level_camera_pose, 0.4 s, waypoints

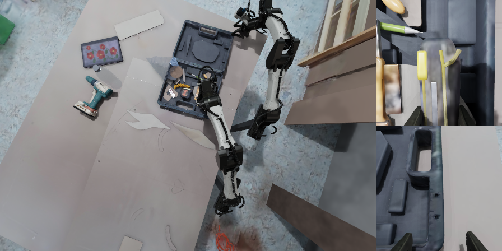R 282 897 669, -74 64 19, 29 6 95, 57. L 118 889 256, 14 90 41, 95 -2 -30, 35. Camera 938, 0 100 9, 100 0 0
R571724417426564519529506595057 L529722314514590541595498470035

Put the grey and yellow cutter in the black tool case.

R571724417426564519529506595056 L529721315514590542596499470000
